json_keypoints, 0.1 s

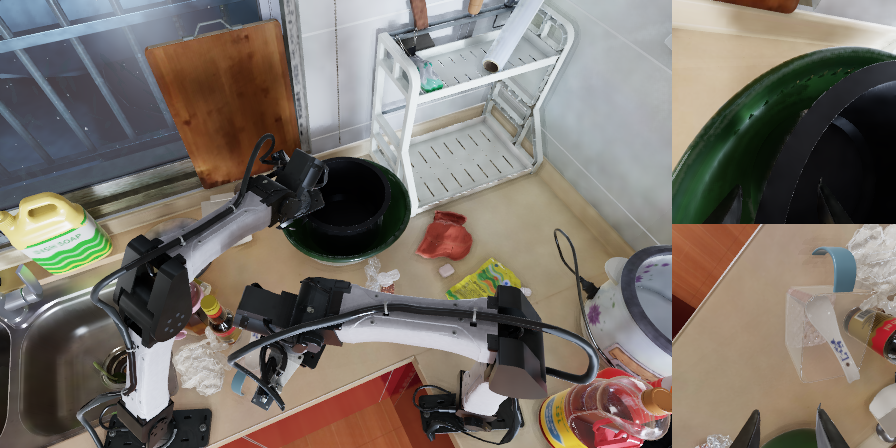R 107 36 157, 14 26 -96, 44 85 29, 33. L 452 7 132, 61 -12 -78, 22 -92 31, 45. Camera -112 -47 875, 55 -2 -83, -5 -100 -1
{"right": {"points": [90.4, 5.7, 271.8, 95.4, 13.7, 149.2, 118.9, 59.1, 164.8]}, "left": {"points": [378.5, 21.2, 226.0, 459.2, -22.9, 142.4, 444.8, 37.2, 122.0]}}

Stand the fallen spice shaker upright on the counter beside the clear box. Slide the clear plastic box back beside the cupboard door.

{"right": {"points": [90.5, 5.5, 271.7, 95.8, 14.0, 149.3, 118.8, 58.4, 164.5]}, "left": {"points": [370.3, 24.6, 225.1, 448.4, -18.6, 138.4, 434.4, 43.1, 120.0]}}
